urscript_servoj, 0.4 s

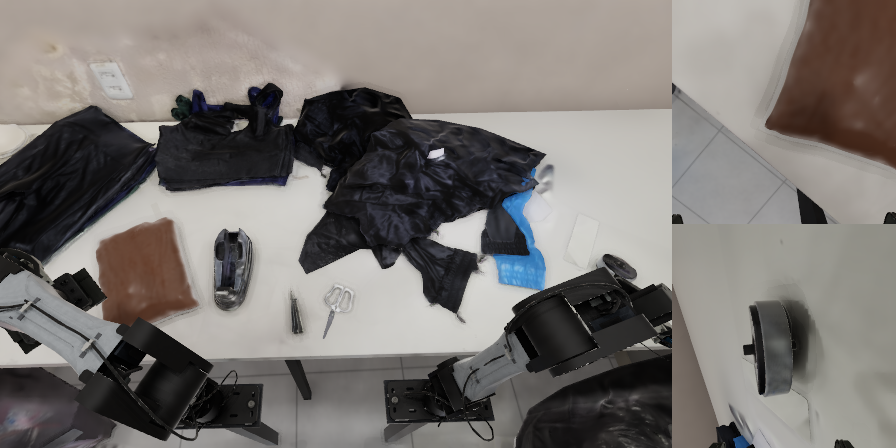R joints -73 101 46 18 -24 72, 197 -629 78, 60 -57 -56, -41 38 -83, 50. L joints 63 70 68 -69 7 20, 135 445 194, 25 21 -95, 67 -75 1, 91. Camera -120 -30 865, 54 0 -84, -2 -100 -1
servoj([-1.2670, 1.7680, 0.7943, 0.3159, -0.4166, 1.2632]) # right
rq_move(118) # right
servoj([1.0972, 1.2282, 1.1782, -1.2114, 0.1237, 0.3452]) # left
rq_move(4) # left

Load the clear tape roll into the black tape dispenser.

servoj([-1.2224, 1.9420, 0.7323, 0.7053, -0.3936, 1.3741]) # right
rq_move(121) # right
rq_move(0) # left
